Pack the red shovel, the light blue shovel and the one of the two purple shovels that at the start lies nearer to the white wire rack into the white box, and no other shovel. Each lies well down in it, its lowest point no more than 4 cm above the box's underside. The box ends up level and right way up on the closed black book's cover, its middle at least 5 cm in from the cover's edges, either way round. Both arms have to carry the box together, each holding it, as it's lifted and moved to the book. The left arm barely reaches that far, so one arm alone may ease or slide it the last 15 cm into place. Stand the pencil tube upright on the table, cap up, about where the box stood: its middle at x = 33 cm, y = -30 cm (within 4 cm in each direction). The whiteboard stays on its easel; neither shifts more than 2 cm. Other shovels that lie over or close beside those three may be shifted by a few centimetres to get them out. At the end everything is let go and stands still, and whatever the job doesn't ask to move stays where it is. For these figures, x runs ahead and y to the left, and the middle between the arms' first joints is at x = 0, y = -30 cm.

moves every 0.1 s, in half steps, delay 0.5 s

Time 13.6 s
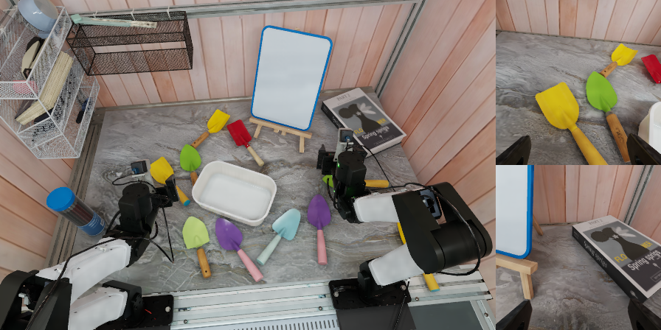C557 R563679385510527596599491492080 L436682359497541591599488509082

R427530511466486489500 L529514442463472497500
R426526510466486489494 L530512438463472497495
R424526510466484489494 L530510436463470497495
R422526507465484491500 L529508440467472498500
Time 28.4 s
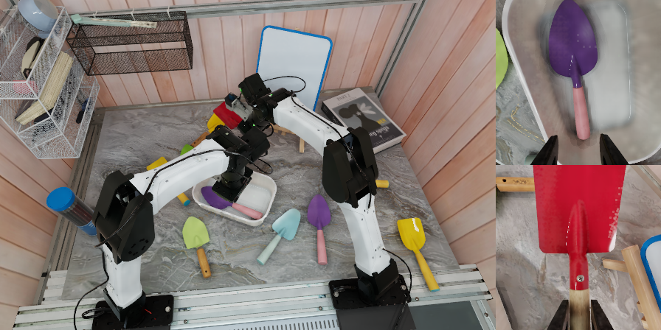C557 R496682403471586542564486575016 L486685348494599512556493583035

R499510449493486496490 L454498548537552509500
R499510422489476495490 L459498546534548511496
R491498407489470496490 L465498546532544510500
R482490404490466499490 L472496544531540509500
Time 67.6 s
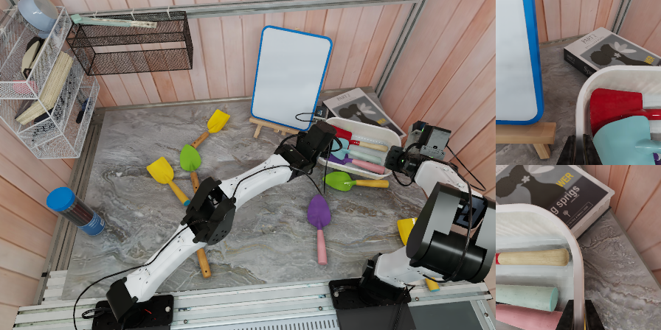C557 R609685377513573568594512469007 L556683398537547580593490463007

R501468532513492498494 L503464511511496491494
R501468532513492498494 L503464511511496491494
R502474528511494497494 L503468509509496492494
R501480523511496499494 L502474507506498494494
R500484519508496500494 L503478505504498495494
R500486519508496500494 L503480505504498495494
R500486519506496500494 L503480503504498495494
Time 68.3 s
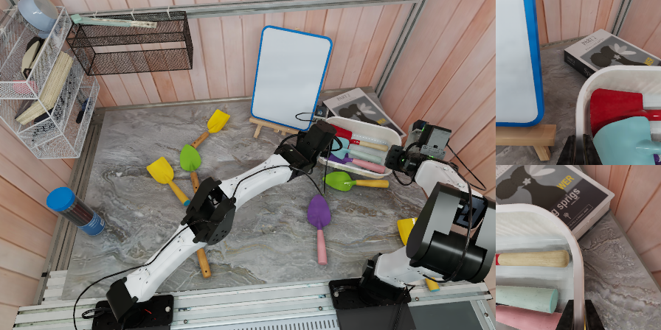C557 R609684378513572568595512470007 L556682399537546581593490464007

R501486517506496500494 L503482503502498494494
R499486516506496500494 L503482503502498494494
R499488516506496500494 L503482503502498494521
R499488516506496500494 L503484503502498494521
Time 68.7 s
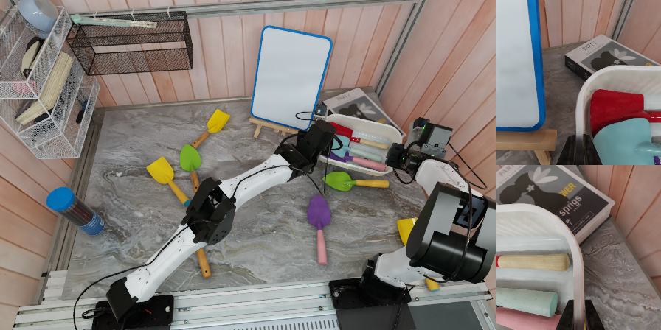C557 R609683379513570570595511471007 L557680400537544582593490464007

R499488516506496500494 L504486501502500494517
R500484521510496501494 L508504494497504497500
R499480523512494502494 L507520490492506500500
R499478525512494502494 L508526488489508501500
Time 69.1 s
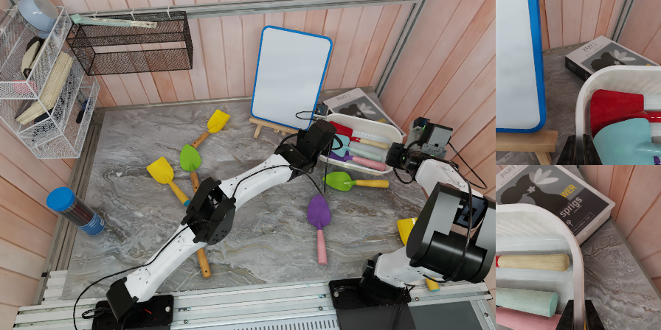C557 R609683379513570570595511471007 L556680400536543583593490464008

R499478525512494502494 L501504469489508501500
R499478525513494504494 L495482450489510501500
R498478527514496502494 L493472450489510501500
R500476527513498504494 L476434451494504494500
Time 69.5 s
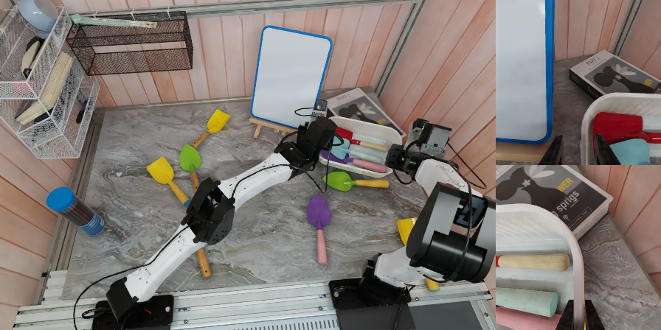C557 R609684378514572568595510470007 L556675402534537586594489468027

R502476528513498504494 L465416445497498489500
R502478528513500504494 L445428435495494490500
R502476528513500504494 L464446449495498490500
R503474530513504506494 L457464455495494490509
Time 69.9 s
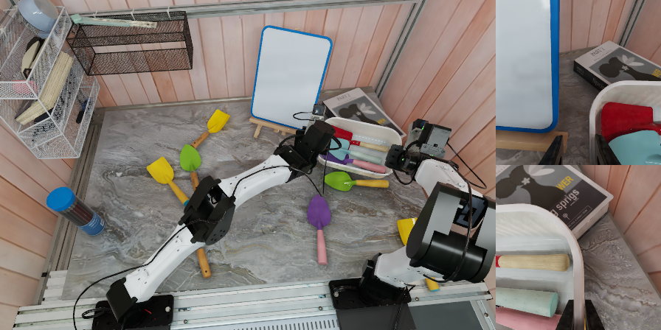C557 R609684378514572567595509470007 L553680400531542585595493469027

R505474531512508508494 L446484458492490491509
R507474531512510510494 L426500448489488495505
R508470534514510509494 L442490457490490493500
R512468535514512509494 L442476459493490489505
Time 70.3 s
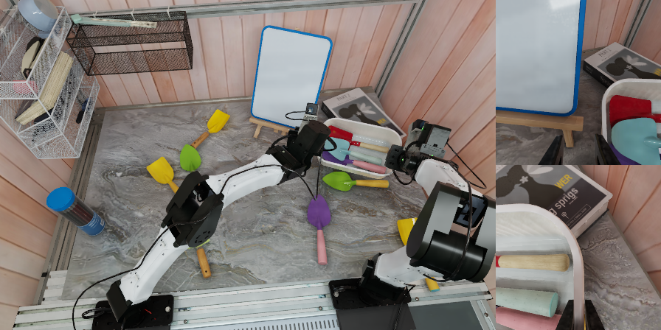C557 R609685378515573567595509469007 L545671394528541587596494472027

R512468537514516509494 L437474460493488489505
R513468538514520510494 L421486450492484493500
R512468537514516509494 L438490458492488493500
R512468535514518510494 L436492457492488493506
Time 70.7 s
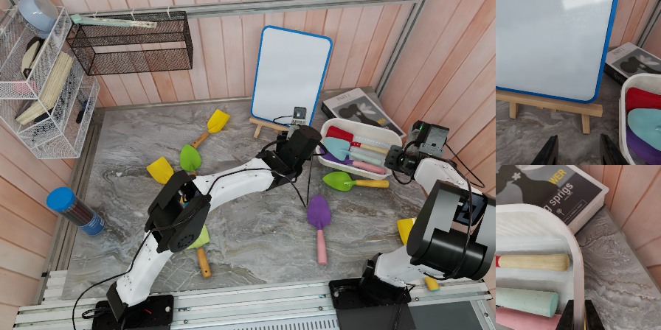C557 R610686377516575564593509465007 L535671389521542588598495479035

R514470536512520510494 L430496457490486493506
R514470536511524512494 L417500449489484495500
R512470535512520510494 L436498457489488495500
R512472535512520510494 L430502457489486496506
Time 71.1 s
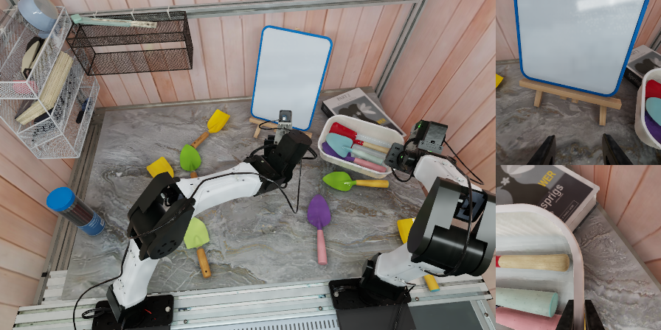C557 R611686378520576562590511458007 L525668385514542590599494488040

R512472535512522510494 L421508457486484498506
R513474538512524510494 L405518449485482500500
R512472535514520509494 L419516456485486500500
R512472535514520509494 L419512458485484500505
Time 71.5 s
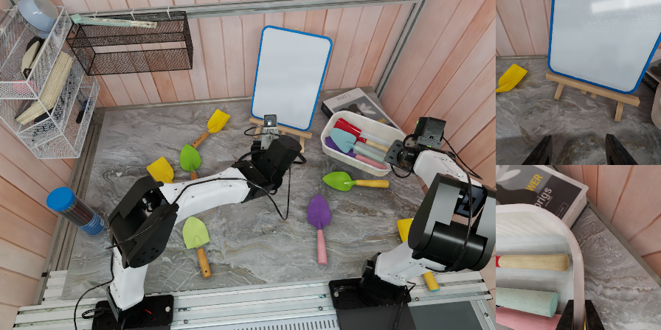C557 R612686378524578558585512449007 L515666380506541591600492496045

R512472535512522510494 L415514457485482500505
R513472540512524510494 L403520449485480502500
R511472539512520508494 L416522455485484502500
R510472536512522508494 L416520455485484502506
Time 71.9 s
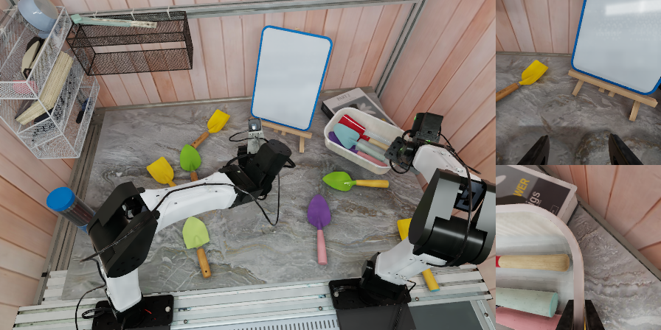C557 R614686379527580553579513440007 L504664376499542591599491505051

R510474535512524510494 L412522454485482502506
R511474539512526510494 L399524448482480503500
R512476537512522508494 L416522453484484503500
R512476537512522508494 L414522452484484503505
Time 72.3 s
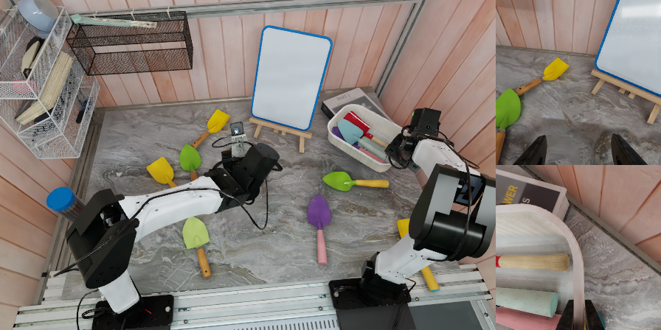C557 R614686380530582549572514432007 L493662372490542590598491515055

R512476535510522509494 L411526449484482503505
R512476537510526509494 L398528445482478505500
R510476536510522507494 L414526452482482503500
R508480534510520507494 L413526450482482503506
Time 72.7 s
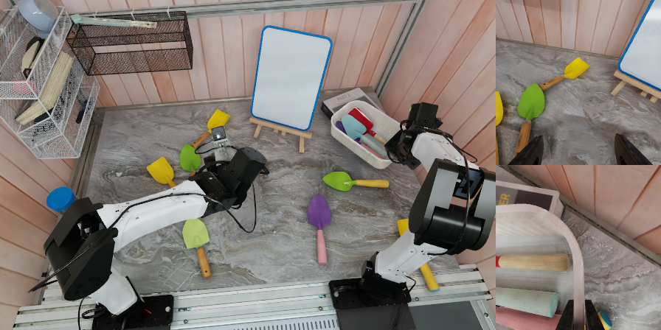C557 R615686381532584544565514425007 L482662368482543588597491524061

R509482532510520507494 L408530446482482505506
R510484535508520507494 L395530440482480505500
R510482535511516505494 L414528446484482505500
R509486532510514503494 L414526446484482505506
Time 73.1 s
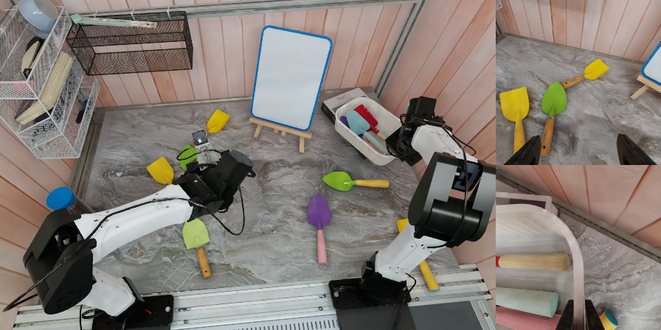C557 R616685383534586539557515419007 L471661364474544586594491534065

R508490530510510501494 L412528446482482505506
R507496531508510500494 L395532440480478504500
R509494532511508499494 L412528446482482505500
R509494532511506499494 L415528444482484505505
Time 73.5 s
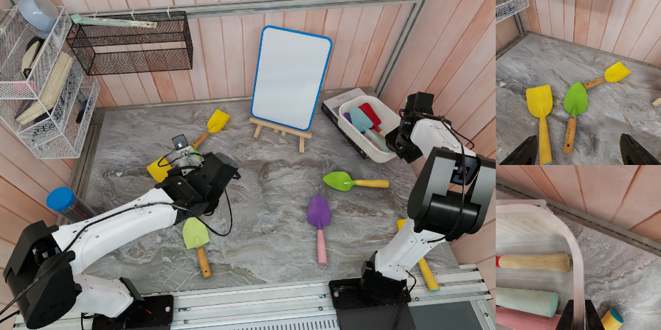C557 R616685384535587535549514414007 L459660360465545582590491543070

R509494530511504499494 L413532442480484504505
R509500530509504497494 L401532436480480504500
R509500530509504497494 L421530444480484502500
R510504528508504496494 L424530443480486504506
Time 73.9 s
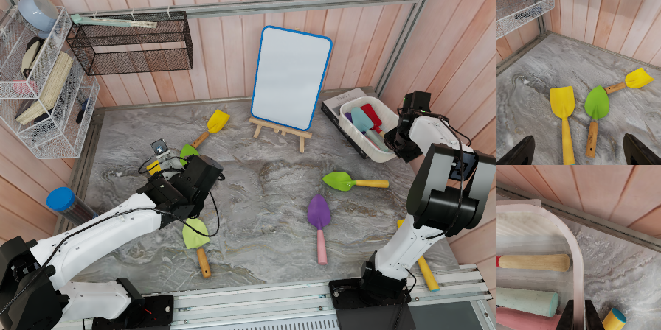C557 R616687384535588532546513412007 L447659356457545578585492552076

R509510526505504497494 L420534442478484504506
R509514524 L406536437478482504500
R511512520503502497494 L427534444478488504500
R510514516 L432536443476490503505
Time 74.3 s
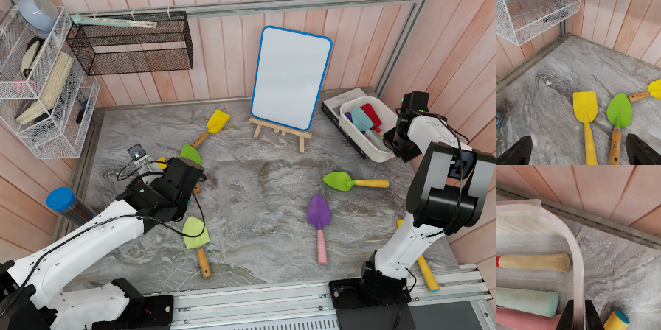C557 R616687385536588532545514412007 L434659352449546573580492560080

R508516513499502497494 L432540443475492501505
R509518511 L419542437475490501500
R507518511 L441542446475496499500
R508516507 L450542451478502497500
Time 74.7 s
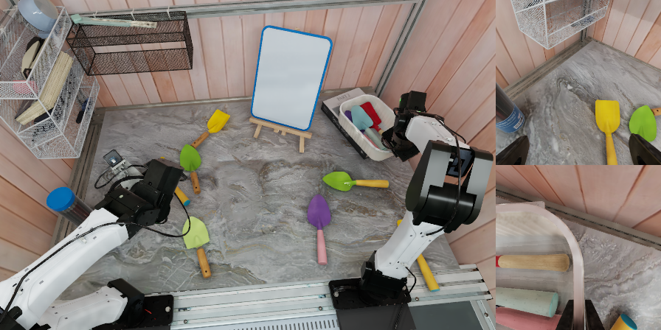C557 R616688387536587533544515412007 L422658347441545567572492569086

R507514504 L453546454478504495500
R507514504 L450548451479504493500
R507514504 L462544459481508492500
R507514504 L485544474482512490500
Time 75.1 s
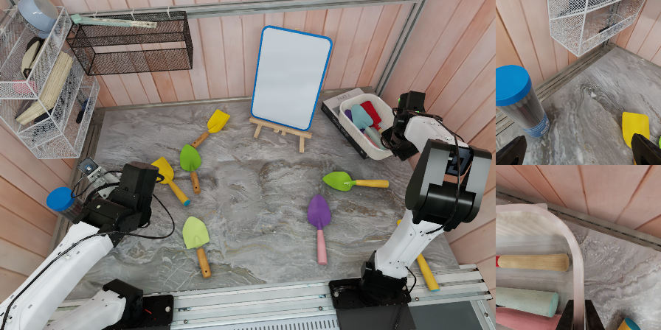C557 R616689388537587534544515412007 L408657341433545559564495577090

R507514504 L493548481482516490500
R507514504 L499548483485516489500
R506514502 L497548482485516489500
R504512495 L502546486486516490500
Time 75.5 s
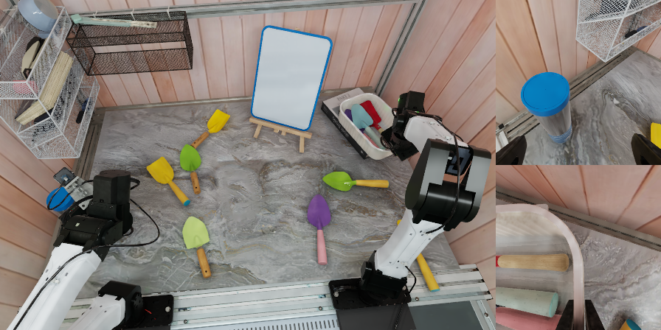C557 R616689388537587534544516412007 L397658334428544553559498581090

R502512492494500500494 L505542489487516488500
R500512492494500500494 L507544490489514488500
R500512492494500500494 L507544490489514488500
R501512490494500500494 L507546490489514488500
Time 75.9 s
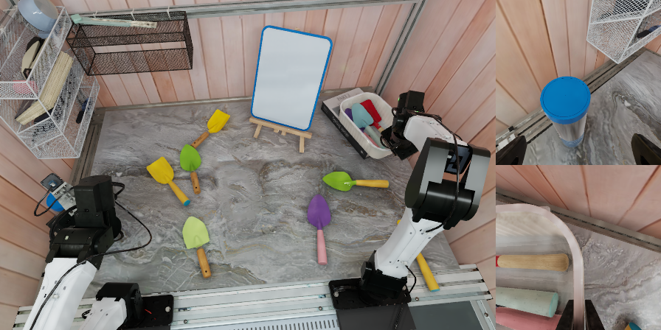C557 R617689389538586534544516412007 L392659331427545552558500581090

R499512489494500500494 L513542493490514486500
R499512489494500500494 L518540497492514487500
R499512489494500500494 L521540500492514487500
R501510490494500500494 L521540500492512487500
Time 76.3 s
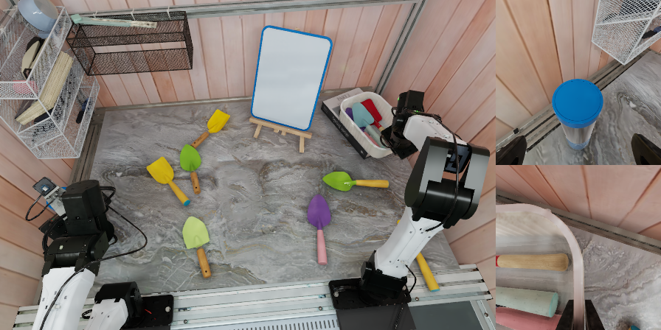C557 R617689390538586534544516411007 L389659328427545552558500581090

R501512490494500500494 L520540498492512487500
R501512490494500500494 L520540498492512487500
R499510489494500500494 L520540498492512487500
R499512489494500500494 L520540498492510487500
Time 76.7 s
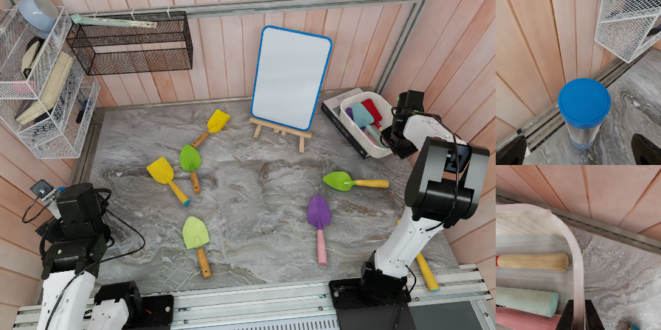C557 R617689390538586534544516411007 L388659327428545552559501581090

R499512489493500502494 L520540498492510487500
R499512489493500502494 L520540498492510487500
R499510489493500502494 L520540498492510487500
R499510489493500502494 L520540498492510487500
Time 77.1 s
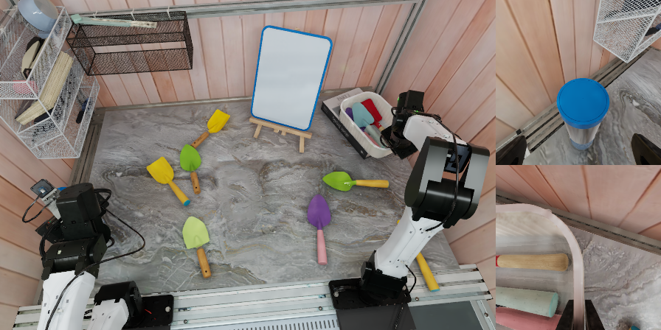C557 R617689390538586534544516411007 L388659328428545553560501580090

R499510489493500502494 L520538498492510487500
R500512487493500502494 L518536497493510487500
R500510487493500502494 L514526496495506490500
R500510487493500502494 L511520497497506491500
R499510489494500500494 L509518497496504492500
R500510487493500502494 L509518497496504492500
R500510487493500502494 L508518496496502492500
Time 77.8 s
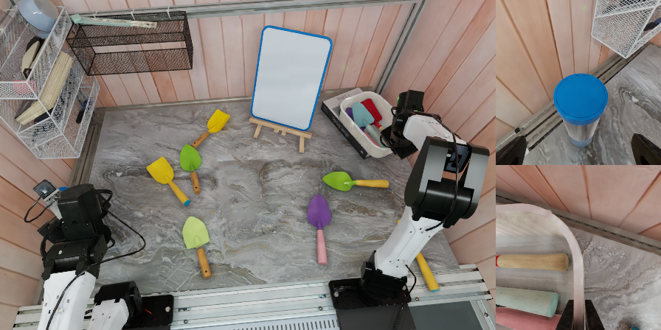C557 R617689390539586534544516411007 L389661328430547553561502579090

R500510487493500502494 L508518496496502492500
R499510489494500500494 L508518496496504492500
R500510487493500502494 L508518496496504492500
R499510489493500502494 L508518496496504492500
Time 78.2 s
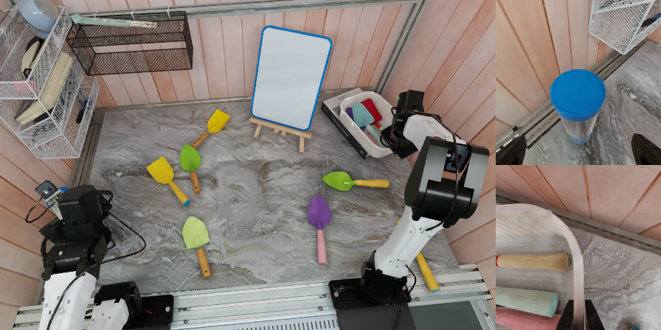C557 R617689390539586534544516411007 L389662328431548554562501578090

R499510489494500500494 L508516496496502492500
R497510489494500500494 L508516496495502494500
R498512487494500500494 L508514496497502495500
R500510487 L507512498
R500510487 L505512497
R500512487494500500526 L491522508
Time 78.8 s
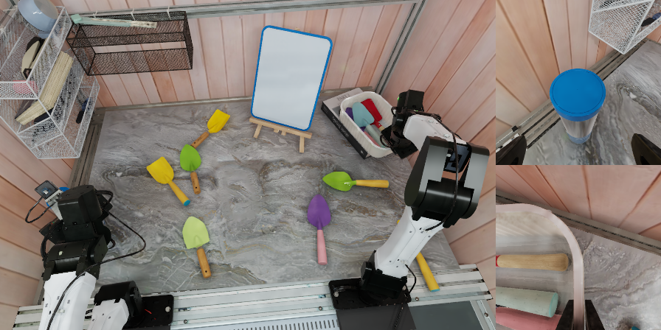C557 R617689390538586534544516411007 L389662328432549554563501578090

R498510487494500500526 L478532518
R499510489496500501520 L465540533
R497504495 L462538547501506498500
R492478493 L462532555504510499500
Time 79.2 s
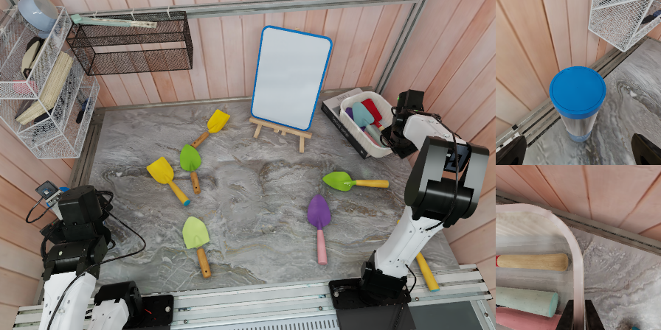C557 R617689390538586534544516411007 L389663327432549554563501578090

R486456490 L461524559508512500500
R480430483 L468512555510512501500
R478402485506498500500 L476504549512512502500
R472390470511498499500 L488496538512510502500
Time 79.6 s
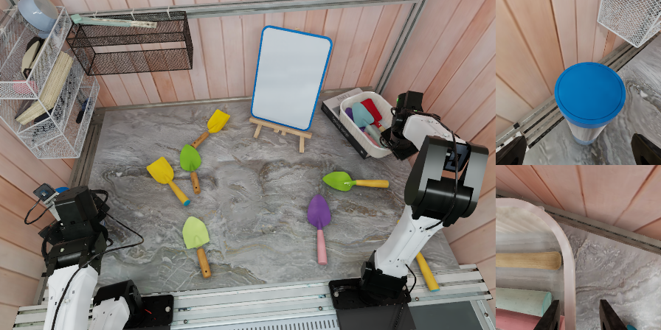C557 R617691389539587531543513411031 L384668328431552550560503580090

R466394454511500499500 L494492527511508504500
R469420453508502500500 L498494518508506502500
R469442446 L500498513504506501500
R469460438 L501500509
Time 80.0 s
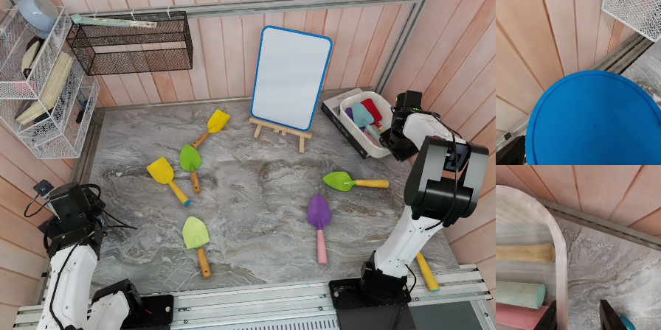C557 R616689386538588527544509411031 L378676334432555548560504580090

R476474449 L502502507503504499460
R483478467 L503502505503504499460
R492484487 L503502505503504499460
R492490491 L503502505501502498460
